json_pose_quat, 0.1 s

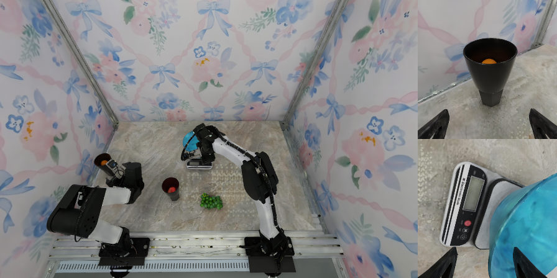R 410 -24 93, 34 19 -92, 88 29 38, 66. L 309 406 92, 54 80 -28, 83 -56 -1, 92. Camera -122 -48 885, 63 -1 -78, -1 -100 0
{"right": {"position": [0.410, -0.024, 0.093], "rotation": [0.086, 0.568, 0.799, 0.178], "gripper": 0.066}, "left": {"position": [0.309, 0.406, 0.092], "rotation": [0.285, -0.708, -0.372, -0.529], "gripper": 0.092}}

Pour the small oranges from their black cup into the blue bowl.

{"right": {"position": [0.393, -0.034, 0.125], "rotation": [0.081, 0.569, 0.801, 0.168], "gripper": 0.084}, "left": {"position": [0.338, 0.416, 0.098], "rotation": [0.263, -0.702, -0.368, -0.551]}}
